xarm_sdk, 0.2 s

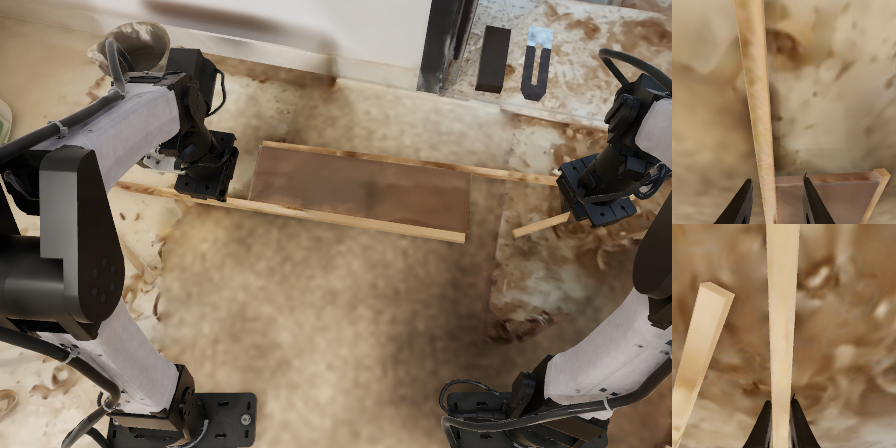R 298 -347 8, 0 0 -100, -95 -31 0, 12. L 344 199 34, 7 -3 -100, 98 -20 8, 34. Camera -9 -11 704, 39 4 -92, 0 -100 -5
right.set_servo_cartesian([297.7, -347.0, 7.9, 179.8, 0.0, -72.2])
right.set_gripper_position(108)
left.set_servo_cartesian([343.7, 199.4, 34.5, 175.5, 0.8, 78.5])
left.set_gripper_position(311)

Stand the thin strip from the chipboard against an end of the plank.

right.set_servo_cartesian([302.6, -327.8, 49.0, 186.4, 0.2, -66.6])
right.set_gripper_position(0)
left.set_servo_cartesian([343.5, 185.6, 69.4, 169.1, 1.7, 68.6])
left.set_gripper_position(317)
